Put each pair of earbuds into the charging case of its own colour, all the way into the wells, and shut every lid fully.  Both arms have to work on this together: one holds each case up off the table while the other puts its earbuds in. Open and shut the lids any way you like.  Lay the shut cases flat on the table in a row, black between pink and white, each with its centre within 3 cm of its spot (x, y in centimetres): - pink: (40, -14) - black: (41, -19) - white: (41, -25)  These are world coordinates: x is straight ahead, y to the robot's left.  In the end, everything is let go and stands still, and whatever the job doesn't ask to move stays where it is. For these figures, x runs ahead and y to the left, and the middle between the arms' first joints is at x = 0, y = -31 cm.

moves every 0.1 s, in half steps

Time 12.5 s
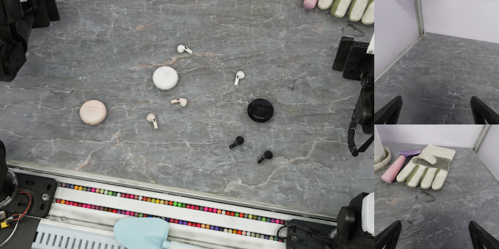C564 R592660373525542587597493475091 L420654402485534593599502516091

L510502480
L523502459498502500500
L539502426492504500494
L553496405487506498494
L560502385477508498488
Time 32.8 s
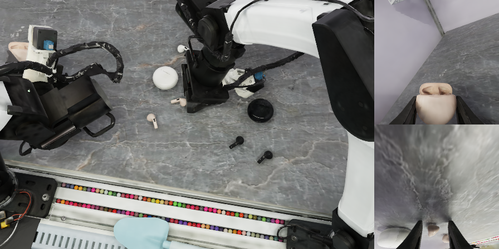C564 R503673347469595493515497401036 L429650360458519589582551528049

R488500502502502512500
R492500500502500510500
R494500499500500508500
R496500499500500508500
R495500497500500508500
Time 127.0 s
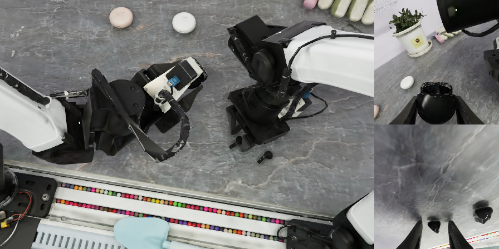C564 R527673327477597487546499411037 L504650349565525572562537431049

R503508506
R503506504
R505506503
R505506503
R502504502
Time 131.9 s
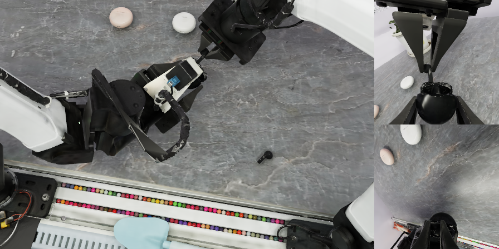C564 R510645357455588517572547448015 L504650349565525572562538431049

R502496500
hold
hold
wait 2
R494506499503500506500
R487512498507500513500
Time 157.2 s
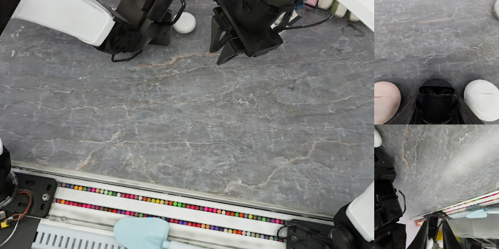C564 R514634347458591498548520414021 L485672397513568572599498485049

L494514489493502503490
L494514489494502503490
L494514491494502503490
L496512491494502503490
L496512491494502503490
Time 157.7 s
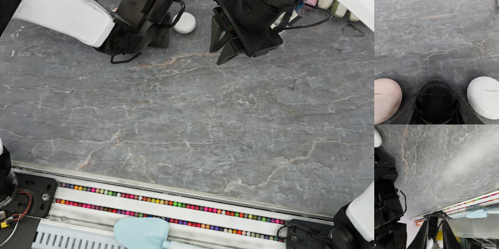C564 R514634347458591498547520414021 L484673396512569571599499485049

L499504496
L501504496
L501504496
L503504495496502501514
L503504495496502501512
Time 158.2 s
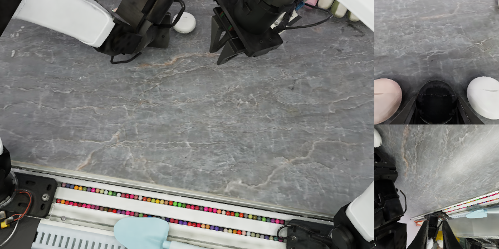C564 R514634347458591498547520414021 L484673396512569571599499484054

L503500495496502501511
L502496498
L501484486
L499474476
L498456466
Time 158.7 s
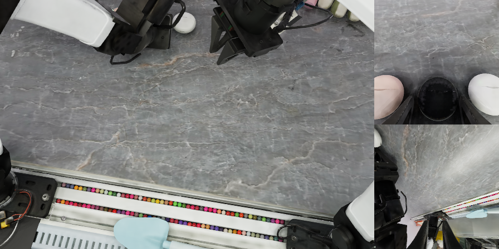C564 R514634347458591498547520414021 L483673394510571570599500485060

L497440462
L504424467
L511410482509502492500
L519396494514500485500
L525384501519498480500
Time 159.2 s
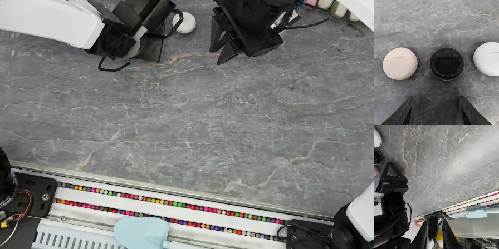C564 R514634347458591498547520414021 L478671384504579562598508483060

L530382507522498478500
L533384512524498477500
L535398522524498477500
L536408530524496475500
L539412535526496475500
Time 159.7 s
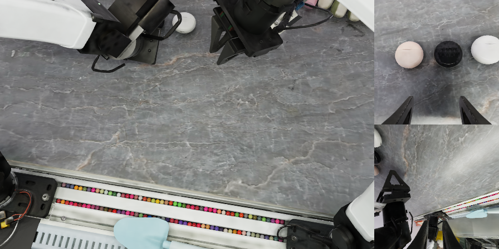C564 R514634347458591498547520414021 L477667380503580560598510483060

L544410539527498472500
L547408542527498472500
L547408542529498470500
L542416539525498473500
L532438529520500478500
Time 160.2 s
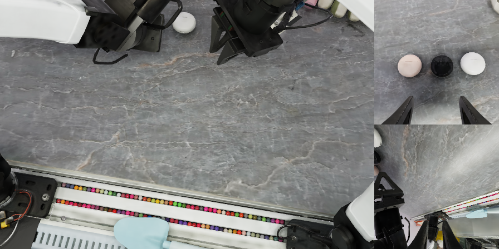C564 R514634347458591498547520414021 L480658383508574566599503484060

L522468518512500488500
L512490510507500493500
L507498505
L505502503
L500504500
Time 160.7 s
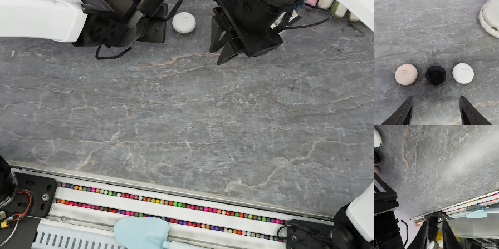C564 R514634347458591498547520414021 L482655385512570570599499485060

L498506498
L497508496
L497508496
L497508496
L498508498
L498508498
L497508496
L497508496
L498508498
L498506498
L498506498
L498506498
L498506498
L498506498
hold
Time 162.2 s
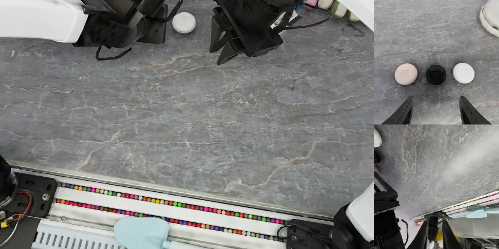C564 R514634347458591498547520414021 L482655385511571570599499485060

hold
hold
hold
hold
hold
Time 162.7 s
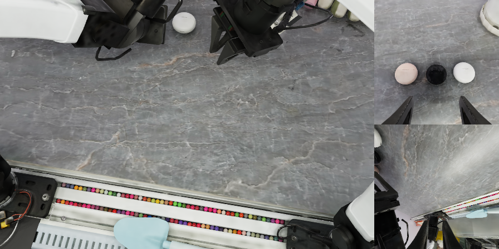C564 R514634347458591498547520414021 L482655385511571570599500485060

hold
hold
hold
hold
hold
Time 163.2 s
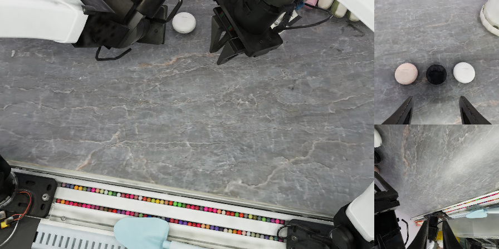C564 R514634347458591498547520414021 L482655385511571570599500485060

done
